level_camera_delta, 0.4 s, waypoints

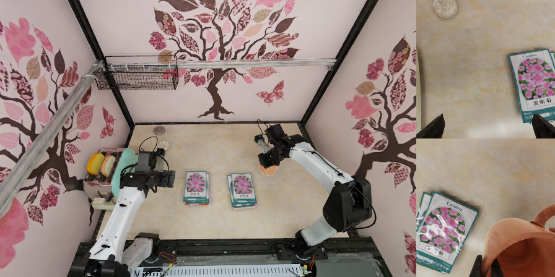R 256 735 472, -17 95 27, 89 3 45, 10. L -203 715 394, 10 83 55, 99 -1 -16, 91. Camera 881, 0 76 65, 100 1 0

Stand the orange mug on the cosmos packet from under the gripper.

R390491418511497502490 L500500500500500500501
